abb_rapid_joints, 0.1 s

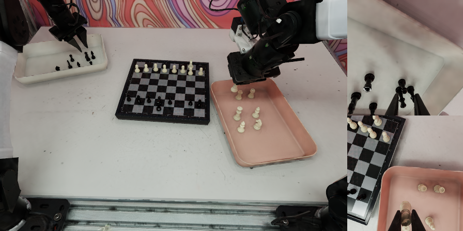R joints 29 82 53 -31 7 11, 311 -153 107, 49 14 -86, 27 -96 -1, 13. L joints 4 146 135 -69 10 -42, 533 315 47, 18 -16 -97, 70 -67 24, 17. Camera -141 -8 483, 66 2 -75, 3 -100 0
T_ROB_R: MoveAbsJ [29.4,81.9,52.5,-30.6,6.6,11.4], vmax, fine, tool0;
T_ROB_R: g_MoveTo 12.6;
T_ROB_L: MoveAbsJ [4.1,145.6,134.6,-69.0,10.1,-42.5], vmax, fine, tool0;
T_ROB_L: g_MoveTo 17.4;

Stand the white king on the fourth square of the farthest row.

T_ROB_R: MoveAbsJ [32.0,87.5,66.1,-39.8,7.4,12.2], vmax, fine, tool0;
T_ROB_R: g_MoveTo 8.3;
T_ROB_L: MoveAbsJ [3.9,145.4,132.0,-66.3,10.0,-42.7], vmax, fine, tool0;
T_ROB_L: g_MoveTo 16.4;
